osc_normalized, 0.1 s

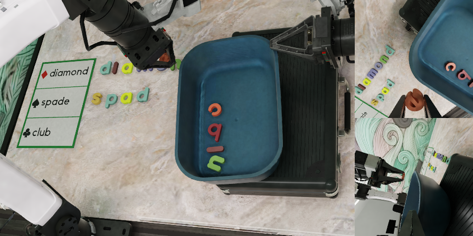R 320 -48 132, -1 100 -4, 24 -3 -97, 0. L 287 132 165, 13 -12 -98, -74 -67 -2, 24. Camera -121 -205 779, 40 40 -83, 17 -92 -36

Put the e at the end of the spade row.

[0.000, 0.000, 0.000, 0.000, 0.000, 0.000, 1.00, 0.014, 0.065, -0.010, 0.003, -0.001, -0.112, 0.59]
